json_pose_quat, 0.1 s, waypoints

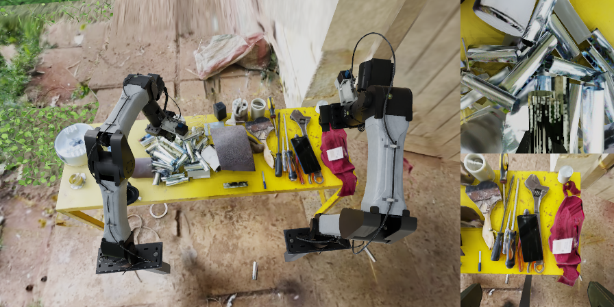R 275 -354 299, 44 0 -90, 2 -100 1, 92. L 383 156 100, -23 -27 -94, -83 56 4, 16. Camera -133 -22 948, 45 -3 -89, -9 -100 -2
{"right": {"position": [0.275, -0.354, 0.299], "rotation": [0.003, 0.974, 0.010, 0.226], "gripper": 0.092}, "left": {"position": [0.383, 0.156, 0.100], "rotation": [0.165, 0.464, -0.868, 0.066], "gripper": 0.016}}

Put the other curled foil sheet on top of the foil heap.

{"left": {"position": [0.390, 0.157, 0.095], "rotation": [0.154, 0.454, -0.874, 0.075], "gripper": 0.012}}
